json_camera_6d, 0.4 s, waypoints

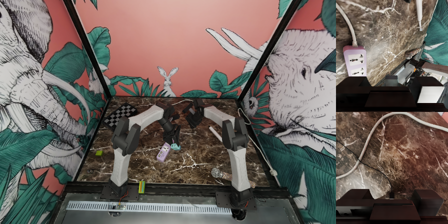R 190 107 1014, -33 39 86, 64 -59 50, 37. L 39 193 785, 53 79 31, 76 -28 -59, 38. Camera 852, 1 -65 -76
{"right": {"position": [0.190, 0.107, 1.014], "rotation": [-0.699, -0.713, 0.053, 0.635, -0.585, 0.504], "gripper": 0.037}, "left": {"position": [0.039, 0.193, 0.785], "rotation": [0.376, -0.552, 0.744, 0.757, -0.280, -0.590], "gripper": 0.038}}

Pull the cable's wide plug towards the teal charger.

{"right": {"position": [0.189, 0.106, 1.014], "rotation": [-0.698, -0.714, 0.052, 0.636, -0.586, 0.503], "gripper": 0.037}, "left": {"position": [0.027, 0.168, 0.806], "rotation": [-0.248, -0.376, 0.893, 0.871, -0.490, 0.036], "gripper": 0.000}}
